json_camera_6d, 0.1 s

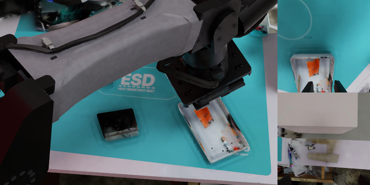R 405 -70 424, 10 -1 99, 99 1 -10, 92. L 108 3 717, 19 40 90, 89 -46 2, 30. Camera 703, -11 -46 -88
{"right": {"position": [0.405, -0.070, 0.424], "rotation": [0.012, -1.000, -0.008, 0.995, 0.013, -0.104], "gripper": 0.092}, "left": {"position": [0.108, 0.003, 0.717], "rotation": [-0.422, -0.791, 0.442, 0.886, -0.463, 0.017], "gripper": 0.030}}

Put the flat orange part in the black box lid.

{"right": {"position": [0.405, -0.070, 0.424], "rotation": [0.012, -1.000, -0.008, 0.995, 0.013, -0.104], "gripper": 0.092}, "left": {"position": [0.104, 0.013, 0.725], "rotation": [-0.414, -0.795, 0.444, 0.898, -0.438, 0.053], "gripper": 0.031}}
